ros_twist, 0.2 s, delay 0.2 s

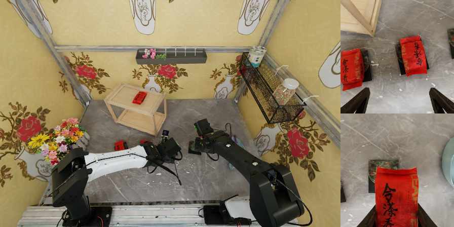R 295 -236 91, 36 -7 -93, -17 -99 1, 50. L 269 -22 94, 55 -7 -83, -21 -98 -6, 90. Camera -60 -61 799, 64 0 -77, -1 -100 -1

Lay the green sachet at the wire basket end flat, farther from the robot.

right_twist: {linear: {x: 0.011, y: 0.011, z: -0.107}, angular: {x: -0.01, y: -0.02, z: 0.05}}
right_gripper: {position: 0.045}
left_twist: {linear: {x: 0.003, y: 0.020, z: 0.000}, angular: {x: 0.02, y: 0.01, z: -0.01}}
left_gripper: {position: 0.091}
